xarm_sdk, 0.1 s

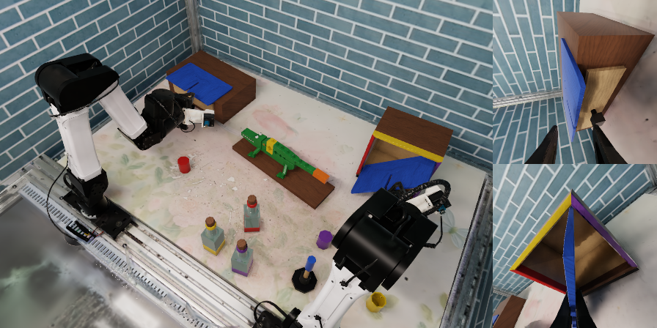R 436 -333 125, 98 16 -13, 2 -71 -71, 5. L 411 308 101, 94 21 -26, -26 -5 -96, 38. Camera -164 -296 817, 51 35 -78, 57 -82 0
right.set_servo_cartesian([435.8, -333.1, 125.5, -100.2, -44.1, -73.8])
right.set_gripper_position(44)
left.set_servo_cartesian([410.6, 307.8, 101.4, -105.3, 0.7, -77.6])
left.set_gripper_position(347)

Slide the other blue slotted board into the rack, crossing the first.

right.set_servo_cartesian([435.8, -333.1, 125.5, -100.3, -44.0, -73.6])
right.set_gripper_position(0)
left.set_servo_cartesian([419.7, 306.7, 100.4, -105.4, 0.5, -77.7])
left.set_gripper_position(354)
